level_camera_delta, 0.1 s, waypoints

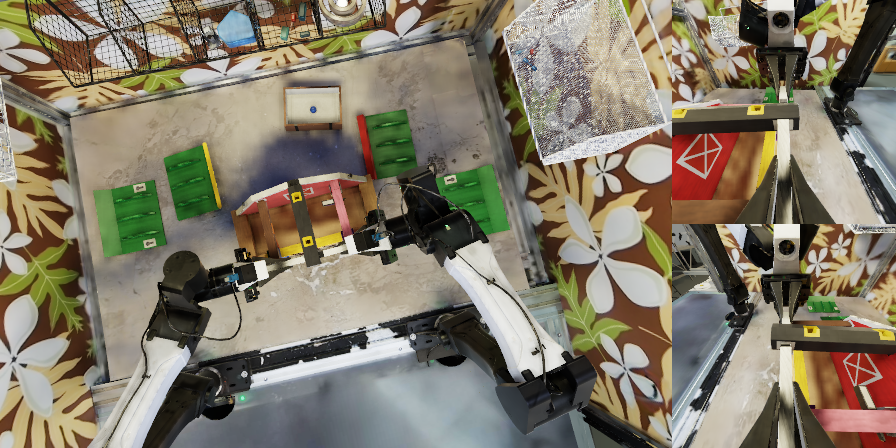R 19 652 6, -88 39 -26, -27 2 96, 11. L -100 662 -26, 94 22 25, 26 0 -97, 11. Camera 867, 0 100 8, 100 0 0

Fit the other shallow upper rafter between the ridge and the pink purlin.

R498500498500502501489 L499500500500501500489
